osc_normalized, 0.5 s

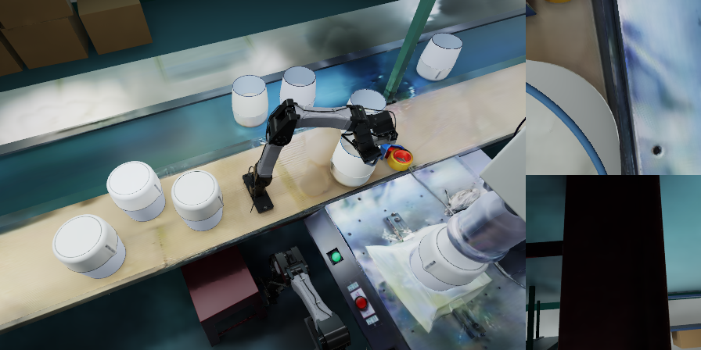R -126 12 295, -76 -11 -65, 9 -99 7, 92. L 415 183 889, 40 -13 -91, -13 -99 8, 50. Camera -232 -342 1816, 21 54 -82, 93 -38 -1

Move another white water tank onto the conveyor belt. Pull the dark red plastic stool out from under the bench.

[0.002, 0.001, 0.003, 0.000, 0.000, 0.000, -1.00, -0.003, -0.001, -0.012, -0.004, 0.011, -0.007, -0.08]
